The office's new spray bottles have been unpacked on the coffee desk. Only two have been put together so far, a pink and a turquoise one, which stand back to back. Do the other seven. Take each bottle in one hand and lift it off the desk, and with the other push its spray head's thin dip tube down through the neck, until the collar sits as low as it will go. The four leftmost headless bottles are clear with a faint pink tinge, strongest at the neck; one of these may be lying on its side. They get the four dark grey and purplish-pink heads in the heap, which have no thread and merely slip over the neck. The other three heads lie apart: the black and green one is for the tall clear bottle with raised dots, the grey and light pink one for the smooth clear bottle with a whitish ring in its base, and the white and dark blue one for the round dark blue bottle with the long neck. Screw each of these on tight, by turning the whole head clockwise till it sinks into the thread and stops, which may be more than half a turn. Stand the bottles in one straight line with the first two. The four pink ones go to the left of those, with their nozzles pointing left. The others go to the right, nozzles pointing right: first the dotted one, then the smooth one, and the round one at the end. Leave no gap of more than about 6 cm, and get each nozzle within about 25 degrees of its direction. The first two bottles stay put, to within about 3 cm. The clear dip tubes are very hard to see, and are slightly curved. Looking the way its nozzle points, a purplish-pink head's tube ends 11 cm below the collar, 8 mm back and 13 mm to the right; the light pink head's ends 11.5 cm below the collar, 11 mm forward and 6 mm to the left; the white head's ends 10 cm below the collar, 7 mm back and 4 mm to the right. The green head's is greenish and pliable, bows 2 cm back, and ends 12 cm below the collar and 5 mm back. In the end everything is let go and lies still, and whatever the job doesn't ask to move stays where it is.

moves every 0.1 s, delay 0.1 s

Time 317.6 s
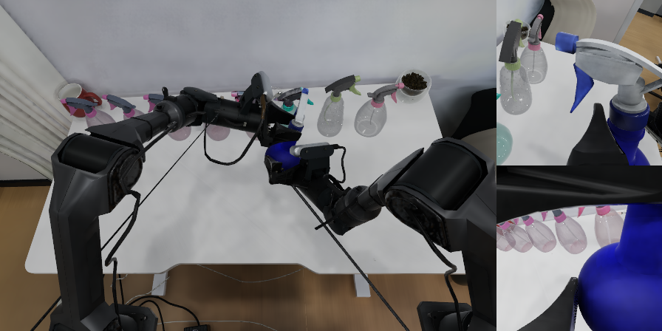C561 R507669344453541578586540530086 L515648351591541498511471405049

R495505498 L470484503
R494505498 L470482503
R486512495503497496490 L469477503499493503513
R479518493505495494490 L468474502496489506513
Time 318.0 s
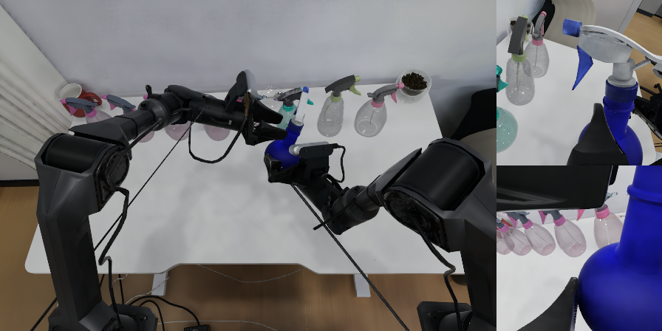C561 R506669345454540579587540530086 L507646352591542498512470405052

R474522492507494493490 L472479500493485510507
R473523492507493492490 L475487502491482512500
R473523493508494492490 L478495504490479513500
R473523493508494493490 L479499504490479514500
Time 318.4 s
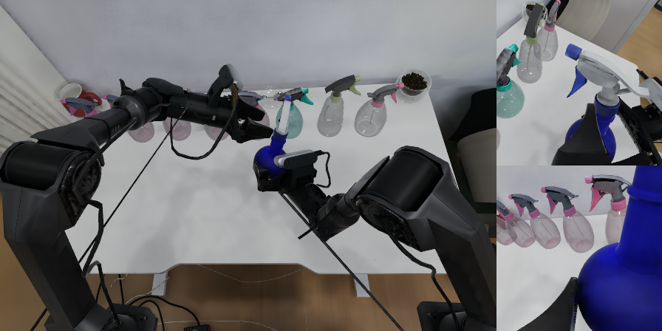C561 R499674344452537580587532537086 L498641350585552505527464411061

R473523493508494493490 L480500504490478514500
R473523493507494493490 L482500504490478514500
R473524493507494493490 L484501503490479513500
R473524494507495493490 L485502502491479513500
